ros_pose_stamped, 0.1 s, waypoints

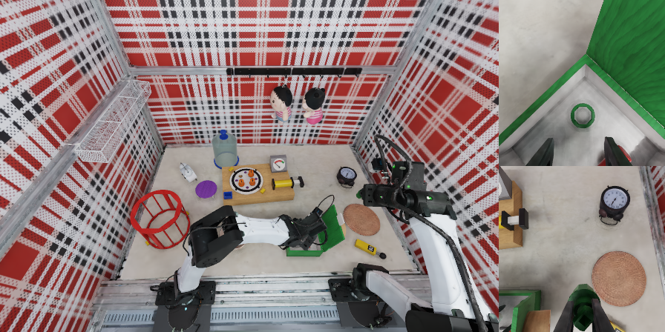R 248 -325 248, 63 0 -77, -3 -100 -2, 17. L 192 -139 54, 40 -41 -82, -72 -69 -1, 45. Camera -140 91 837, 66 -2 -75, -2 -100 1
right_pose: {position: {x: 0.2481, y: -0.3248, z: 0.2478}, orientation: {x: -0.941, y: 0.015, z: -0.337, w: 0.004}}
right_gripper: {position: 0.0173}
left_pose: {position: {x: 0.1917, y: -0.1392, z: 0.0540}, orientation: {x: 0.876, y: -0.378, z: 0.277, w: 0.114}}
left_gripper: {position: 0.0447}

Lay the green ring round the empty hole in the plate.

right_pose: {position: {x: 0.2481, y: -0.3246, z: 0.2478}, orientation: {x: -0.941, y: 0.015, z: -0.337, w: 0.000}}
right_gripper: {position: 0.0037}
left_pose: {position: {x: 0.1980, y: -0.1456, z: 0.0458}, orientation: {x: 0.876, y: -0.379, z: 0.275, w: 0.117}}
left_gripper: {position: 0.0436}
